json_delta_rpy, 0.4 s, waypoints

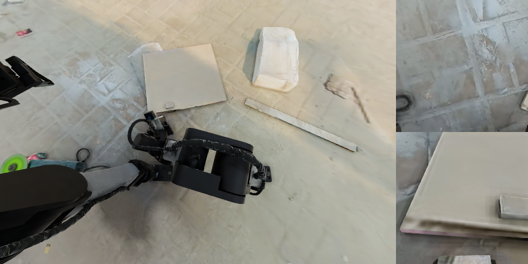R 250 195 29, 88 23 -42, 28 -96 6, 34. L 230 448 294, 36 25 -90, 60 -80 2, 93. Camera 62 4 550, 24 1 -97, 1 -100 0

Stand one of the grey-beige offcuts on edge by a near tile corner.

{"right": {"position": {"x": 15.1, "y": 10.7, "z": 5.1}, "rotation": {"roll": 4.7, "pitch": -5.1, "yaw": -3.0}, "grip": 0.23}, "left": {"position": {"x": -1.1, "y": 8.0, "z": 5.1}, "rotation": {"roll": 1.2, "pitch": 0.0, "yaw": 1.7}}}
